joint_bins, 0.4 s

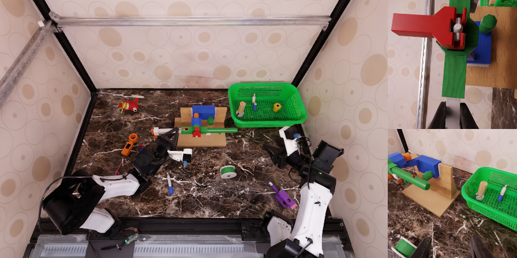R joints -26 53 44 -34 -58 -39, 273 -305 235, 77 53 -36, 56 -83 -2, 43. L joints -41 87 25 65 -10 89, 338 59 206, 86 -50 6, 4 -5 -100, 14. Camera -89 -15 912, 53 0 -85, 0 -100 0

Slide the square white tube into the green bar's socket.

128 128 128 128 128 128 123 123 123 133 109 121 131 23
